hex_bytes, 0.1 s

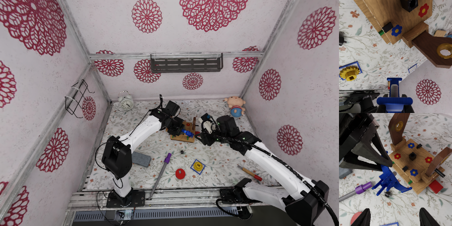R 158 652 398, -58 65 50, 74 17 65, 54. L 74 698 447, 61 78 14, 48 -50 72, 16. Camera 891, -1 77 64, 100 1 0

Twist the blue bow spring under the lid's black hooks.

7CD76C8188328777647087FE76C7CC8A97B377BFFF
